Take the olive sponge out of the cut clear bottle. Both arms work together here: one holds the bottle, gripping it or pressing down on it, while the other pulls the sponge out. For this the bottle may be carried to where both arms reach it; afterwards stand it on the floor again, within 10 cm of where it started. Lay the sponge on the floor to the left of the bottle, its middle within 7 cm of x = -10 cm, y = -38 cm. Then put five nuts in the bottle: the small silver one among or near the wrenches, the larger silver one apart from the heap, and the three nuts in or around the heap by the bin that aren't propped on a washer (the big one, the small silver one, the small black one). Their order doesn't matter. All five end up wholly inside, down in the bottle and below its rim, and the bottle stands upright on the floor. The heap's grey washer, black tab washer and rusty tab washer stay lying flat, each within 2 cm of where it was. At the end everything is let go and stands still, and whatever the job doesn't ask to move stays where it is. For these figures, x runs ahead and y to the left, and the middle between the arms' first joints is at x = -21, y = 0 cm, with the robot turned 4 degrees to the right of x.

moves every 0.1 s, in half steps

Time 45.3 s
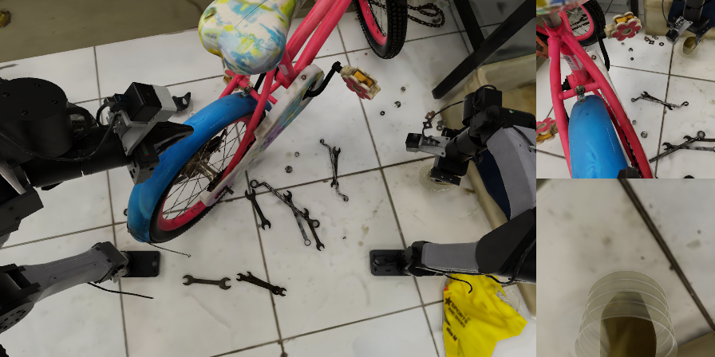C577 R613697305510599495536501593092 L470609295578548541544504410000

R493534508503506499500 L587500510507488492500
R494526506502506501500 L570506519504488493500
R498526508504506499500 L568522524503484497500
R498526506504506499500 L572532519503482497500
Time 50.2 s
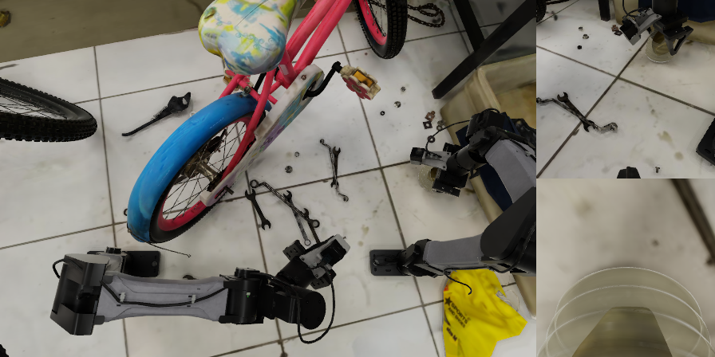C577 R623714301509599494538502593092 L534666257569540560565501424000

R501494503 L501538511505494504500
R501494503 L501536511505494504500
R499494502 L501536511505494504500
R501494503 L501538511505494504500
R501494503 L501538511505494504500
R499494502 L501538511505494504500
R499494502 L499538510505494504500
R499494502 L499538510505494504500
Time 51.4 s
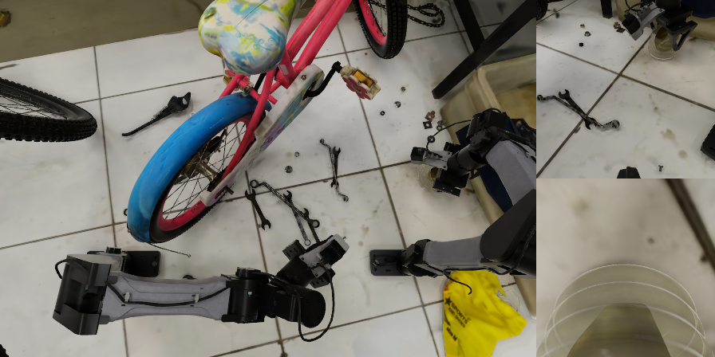C577 R623713301510599495538501593092 L534668257568540561566502425000

L501518509
L502518507
L502518507
L500518506
L502518507
R500500500501500498494 L502518507
R500500500501500498494 L502518507
R500500500500500500489 L502518507
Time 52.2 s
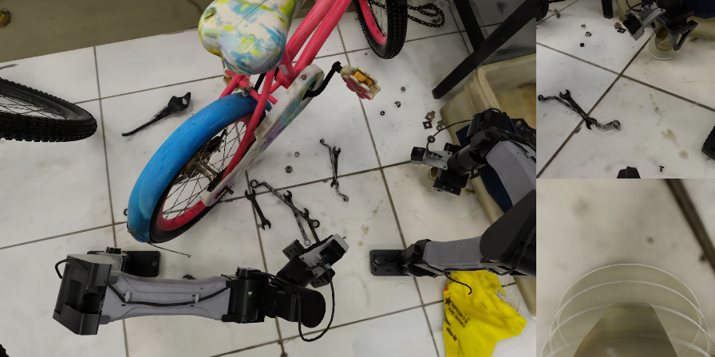C577 R623713301510599495538501593085 L534668258568540562566502425000

R500500500500500500489 L502518507
R498500499500500500489 L500516506
R500500500500500500494 L499512504
R500500500500500500494 L497506503
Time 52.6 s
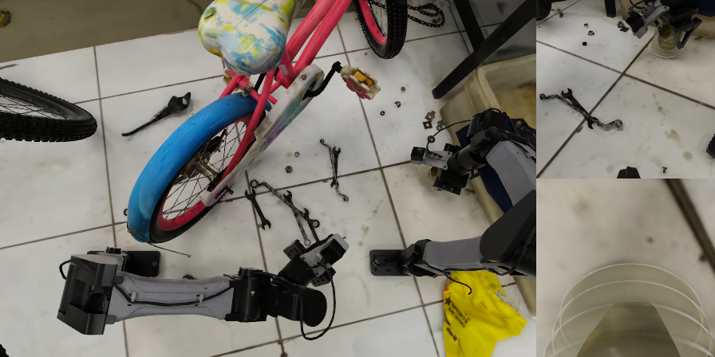C577 R623713301510599495538501593084 L534670258567539563567503426000

R500500500500500500494 L499502502
R500500500500500500504 L497504501
L497504501
L497504501
L497504501
L497504501
hold
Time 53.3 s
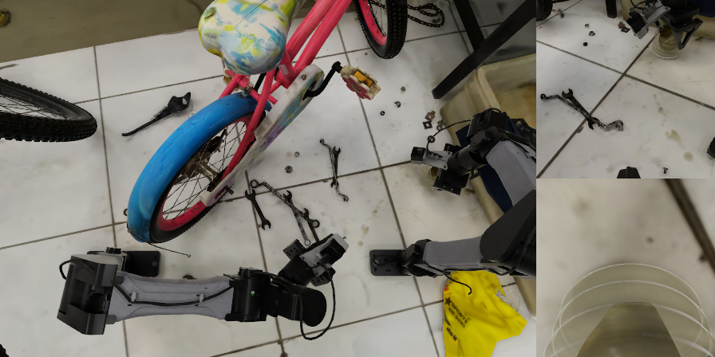C577 R623713301510599495538501593084 L534670258567539563568503426000

hold
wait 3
R473490493 L501504496
R445480488 L501508490
R432474484 L502510488
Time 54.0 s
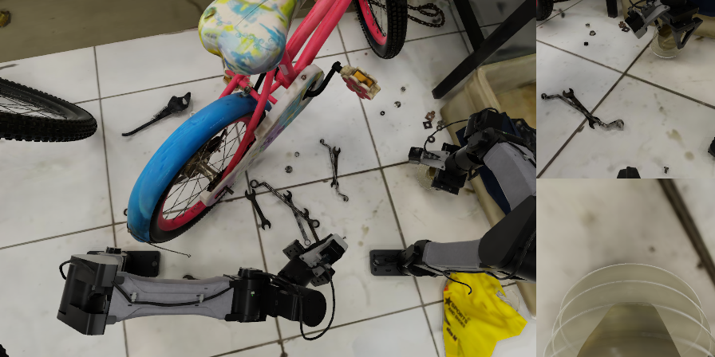C577 R619711302511599498536498593084 L534670258567539563568504427000

R420470474497498501500 L503514484
R420472461493498502500 L503516484
R426478455489498503500 L502514486
R430486450489486503500 L501516484498498499500
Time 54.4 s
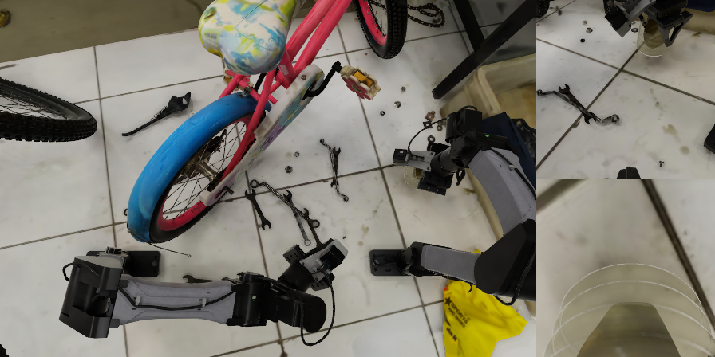C577 R608706301511599502529495596084 L534672255567539563567504426000

R435494443489474503500 L501516484
R438500438487462500500 L502518482499496497500
R442500441489456501500 L502518480
R446502446490452499500 L502518480
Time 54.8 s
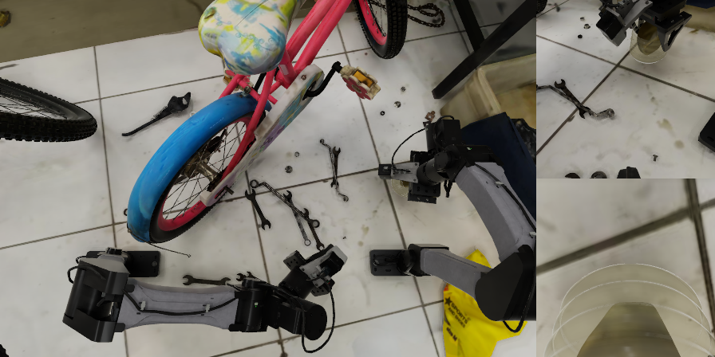C577 R598705294511599503510495599084 L534675252566539564568504427000

R448504447490448499500 L502518480
R450504448490446499500 L502516482499496497500
R452504446490446499500 L502516482
R454504447490446497500 L500516481
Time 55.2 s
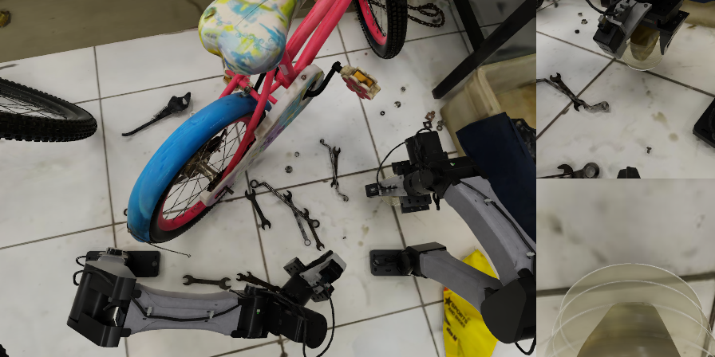C577 R589705289510599507482495598084 L534678249566539564568504427000

R454504447490446497500 L500516481499496497500
R454504447490446497500 L500516481
R456504448489446496500 L499518483501494498500
R457504446489448494500 L499518483
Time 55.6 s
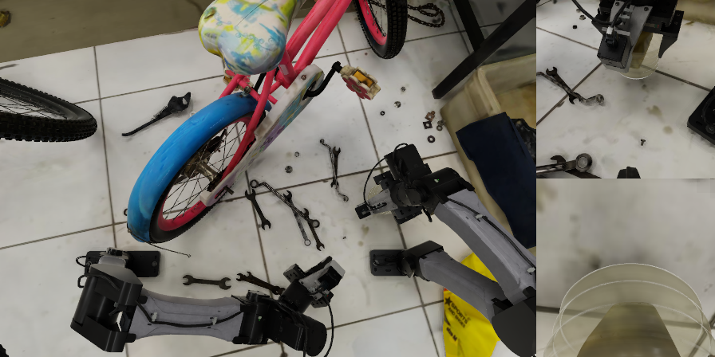C577 R580705283508599509455495589084 L534681245566539565569503428000

R459504446489448494500 L499516483
R459508446491448495500 L500514481
R464508448492450493500 L499512483499496496500
R478508459492464493500 L500508487
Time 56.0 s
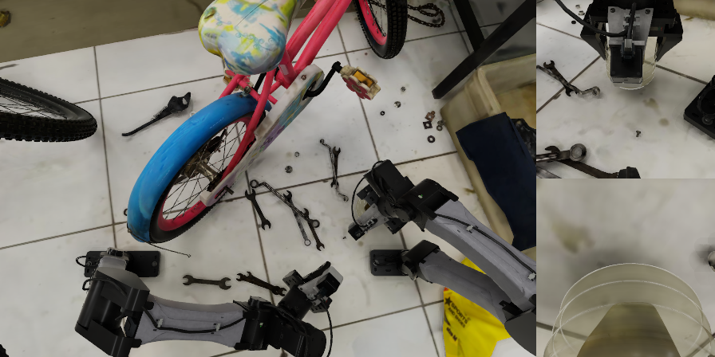C577 R571705277506599511432496573084 L534683242565538565570503429000

R487516468494474494500 L501506490
R492524474494480494500 L500506494
R491528476493480496500 L500508494
R486524485497482497500 L501508492
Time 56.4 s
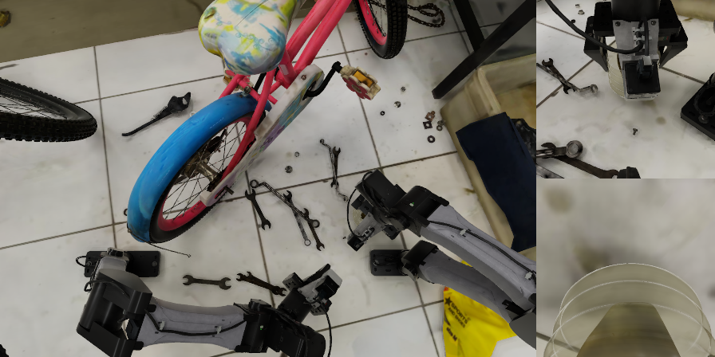C577 R570708273507599509424499566084 L534684241565538566570502429000

R486520491498486499500 L500508494
R489522494498490499500 L501508492
R493524496497492497500 L501508492
R495526496497494497500 L499510489500496500500
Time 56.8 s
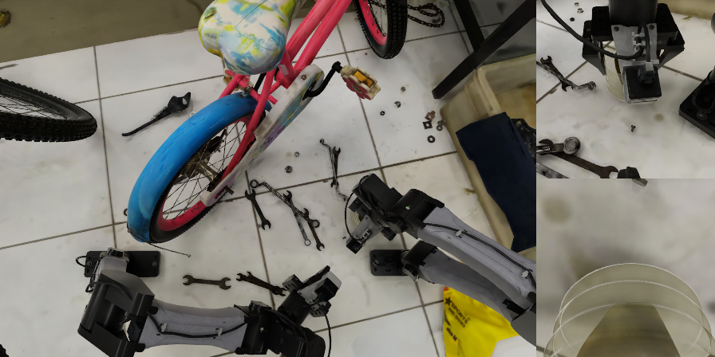C577 R568710273506599510422498562084 L534685240565538566571502429000

R495526496497494497500 L499510489
R497520497 L501506492
R497514497
R497510497 L502496501
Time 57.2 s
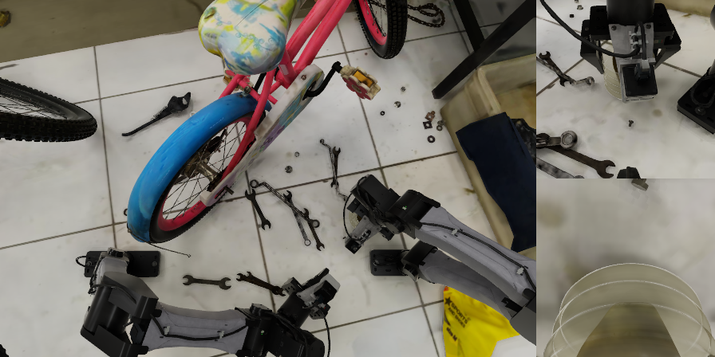C577 R568712273506599510421498562084 L534687239565538566571501430000

R497510495 L502494501
R500510494497496497500 L502496501
R500510494495496496500 L502496501
R500510494495498496500 L502496501
R500508494495498496500 L502496501
R499508496 L502496501
R499508496 L502496501
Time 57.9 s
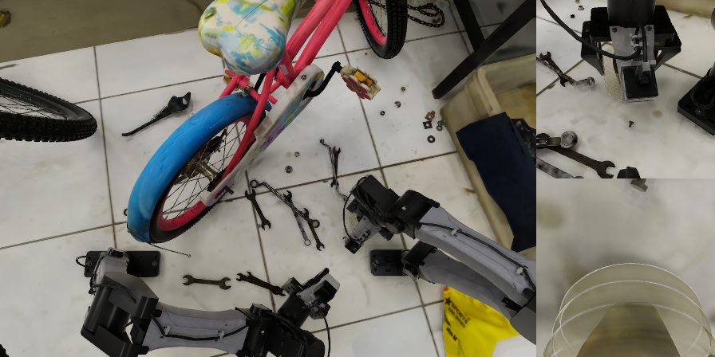C577 R568712273506599511421498562084 L534686239565537566571501430000

R499508496 L503496499
R499508496
R499508496
R499506496 L497504501
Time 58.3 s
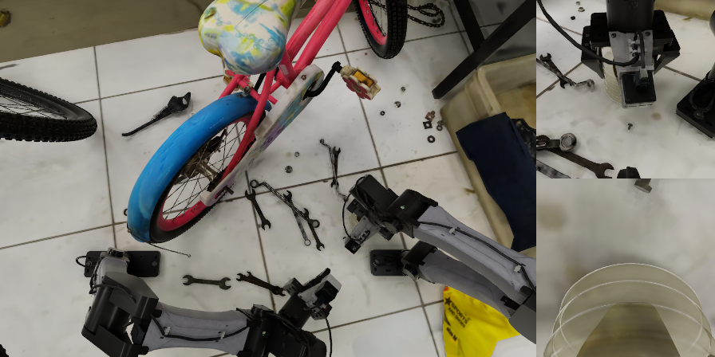C577 R568713273506599510421499562084 L534686239564537567572501430000

R499504497 L498504499
R499504497
R499504497
R499504497
R499504497
R499504497
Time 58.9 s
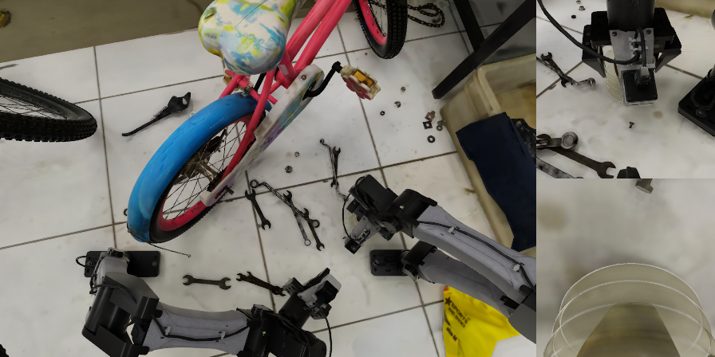C577 R568713273507599509421500561084 L534686239564538567572502430000

R499502497
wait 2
R499502497
hold
R499502497500498500514
R499502497500498500508
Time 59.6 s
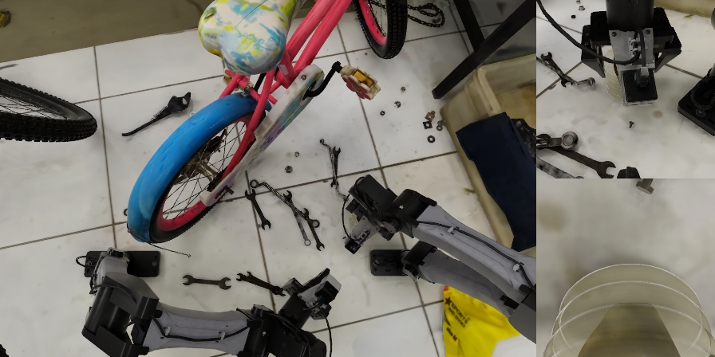C577 R568713273507599509421500561088 L534686239564538567572502430000

R499502497500500500506
hold
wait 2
R488472473497504501500
R473444449497508501500
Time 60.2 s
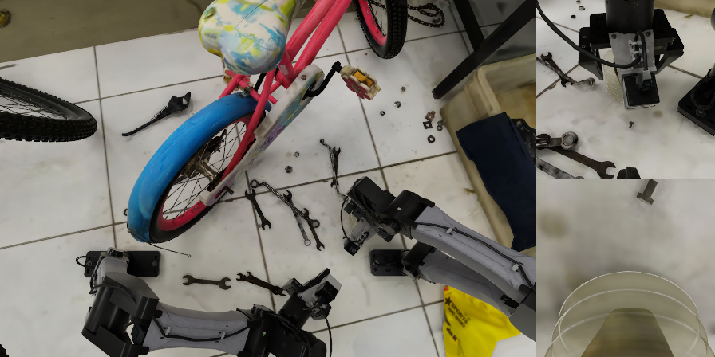C577 R566713271507599509419500559091 L534686239564538567572502430000

R483420461496524505500
R501404490494546506500
R524406510489558507500
R530410510485558506500
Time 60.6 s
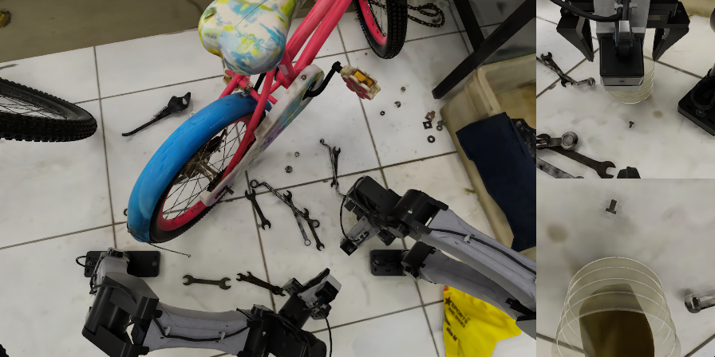C577 R564700271503600509429496571091 L534686239564538567572502430000

R532412504484554505500
R529412501483554507500
R523436493486538504500
R516464484487524502500
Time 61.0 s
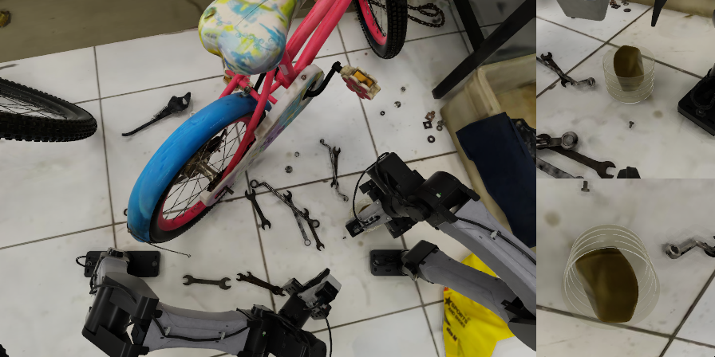C577 R567689275501600506446495584091 L534686239564538567572502430000

R512486477487512500500
R508490482489510501500
R507490485491510501500
R506490489494510500500
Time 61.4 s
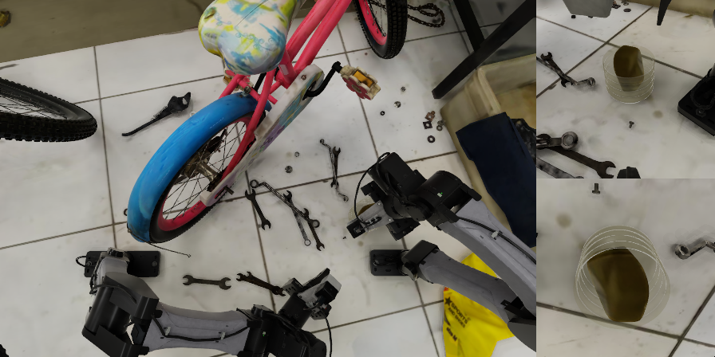C577 R567689274501600504447498585091 L534686239564538567572502430000

R504490489494508500500
R504490489494508500500
R503490490494508500500
R503488490496508501500
